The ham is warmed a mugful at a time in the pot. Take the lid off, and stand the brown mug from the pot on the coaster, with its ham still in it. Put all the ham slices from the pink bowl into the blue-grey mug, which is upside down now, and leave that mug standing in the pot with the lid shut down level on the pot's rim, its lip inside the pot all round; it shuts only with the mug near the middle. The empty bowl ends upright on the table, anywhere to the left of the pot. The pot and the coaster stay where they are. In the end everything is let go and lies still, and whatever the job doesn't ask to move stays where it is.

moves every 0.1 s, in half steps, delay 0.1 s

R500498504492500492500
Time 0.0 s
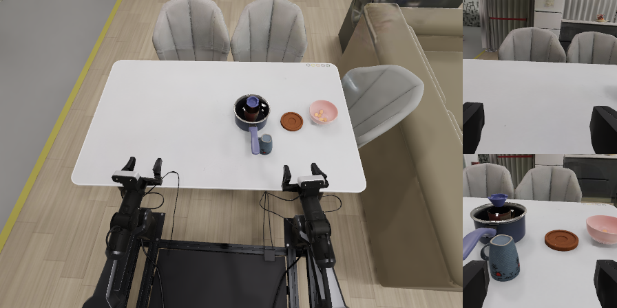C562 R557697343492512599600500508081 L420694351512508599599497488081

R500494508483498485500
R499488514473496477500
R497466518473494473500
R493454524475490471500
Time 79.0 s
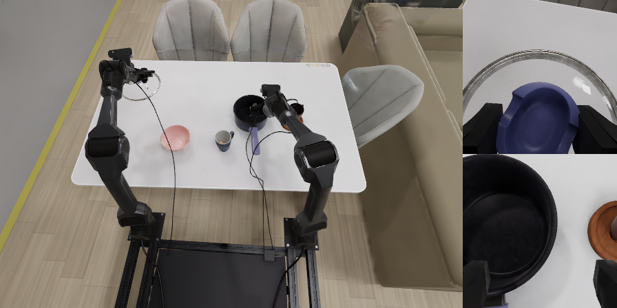C562 R531707410501586551600502494080 L404676431493577564599499512052

R430506459496502492500
R432506457498504492500
R434506455498504490500
R436506455500504490500
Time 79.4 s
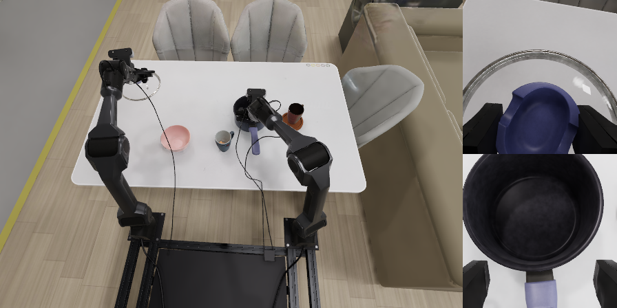C562 R517706404502586551600502493080 L404676431493577564599499512052

R438506453502506490500
R440508453504506490500
R444508453505506488500
R446508451507506488500
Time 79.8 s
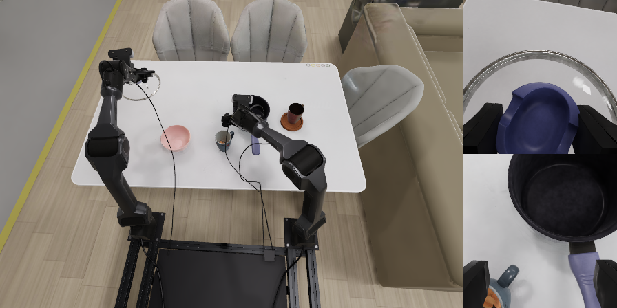C562 R503705396502584555600503491080 L404676431493577564599499512052

R452508452507506488500
R462508458508506490500
R476510467505506488500
R487510475507506488500
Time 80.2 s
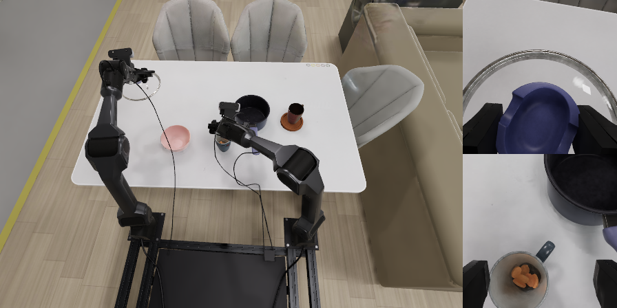C562 R492704388501581559599506490080 L404676431493577564599499512052

R495512480507506486500
R501510484507506486500
R507514486505504484500
R511514489505504482500
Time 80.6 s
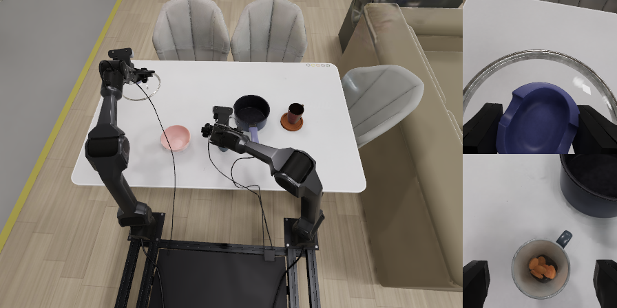C562 R487704385500579562599508489080 L404676431493577564599499512052

R514514491505504482500
R514514491505504482500
R516514491505504482500
R518514493503504482500
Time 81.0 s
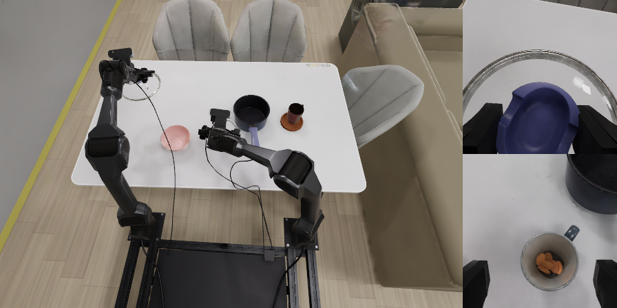C562 R484704383499577563599509490080 L404676431493577564599499512052

R522514499503506482500
R526514501503506480500
R528514503503504480500
R526512505503504480500
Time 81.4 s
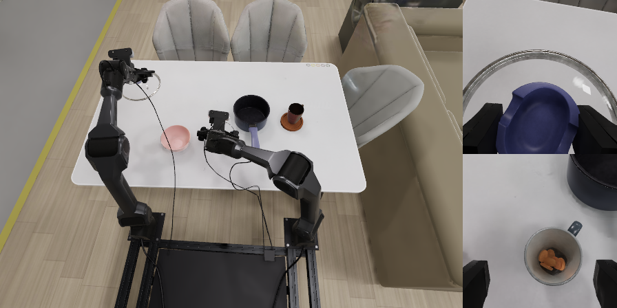C562 R484704382500577563599509489080 L404676431493577564599499512052

R526512505503504482500
R526512505503504482500
R524508503501502484500
R518506501500502490500
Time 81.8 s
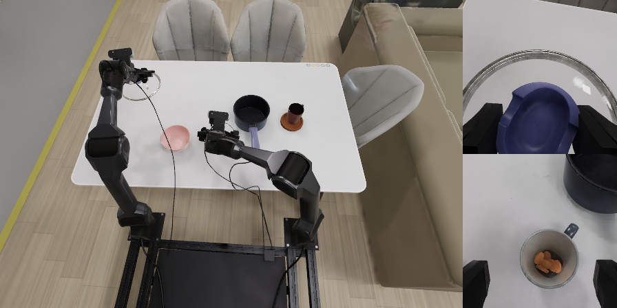C562 R486705383504576564599504488080 L404676431493577564599499512052

R510504500500500494500
R506502502
R502502502
hold
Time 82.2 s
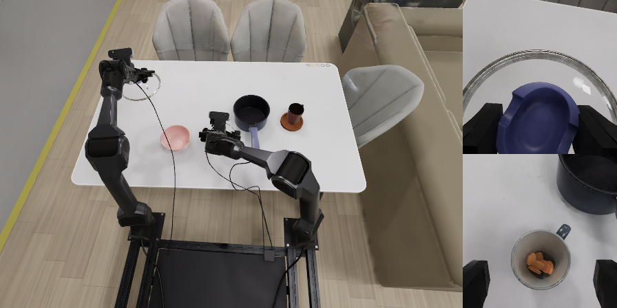C562 R487705383506576564599502488080 L404676431493577564599499512052

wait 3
R500502500
R500504500500498500500
R500516504500494500500
R498528506500492500500
